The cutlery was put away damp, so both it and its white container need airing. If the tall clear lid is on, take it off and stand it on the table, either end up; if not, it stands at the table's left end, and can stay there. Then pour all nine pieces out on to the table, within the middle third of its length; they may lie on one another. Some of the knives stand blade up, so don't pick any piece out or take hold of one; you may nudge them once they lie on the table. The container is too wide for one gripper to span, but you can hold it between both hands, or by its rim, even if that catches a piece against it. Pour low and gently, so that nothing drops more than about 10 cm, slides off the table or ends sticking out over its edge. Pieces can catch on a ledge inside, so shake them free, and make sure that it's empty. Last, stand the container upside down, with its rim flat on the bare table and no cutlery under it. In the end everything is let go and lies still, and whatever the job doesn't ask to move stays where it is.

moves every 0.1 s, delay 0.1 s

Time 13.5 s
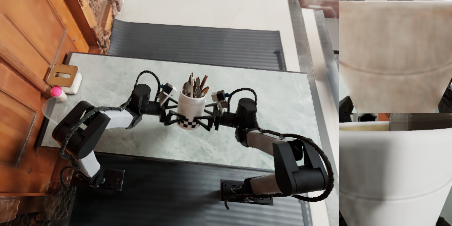C568 R528689325408523532539556573093 L516690328597523498511444418093

R474486472481493506500 L495481470479504499500
R475486473482494506500 L495482472480504499500
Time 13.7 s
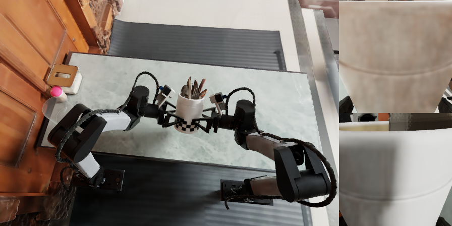C568 R525689320407526528538569562093 L514690323597525494513431429093

R475486475482494506500 L495483474480504499500
R479486482490494506500 L499482481488504498500
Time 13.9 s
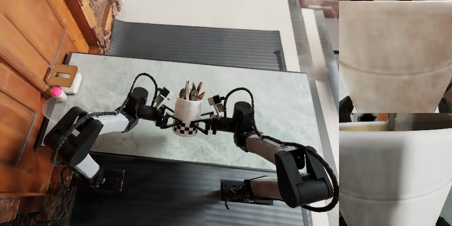C568 R524689316407528524536577552093 L512691319596525490514422439093

R480487484491494506500 L500483483489503498500
R480487485493494506500 L500484484491503498500
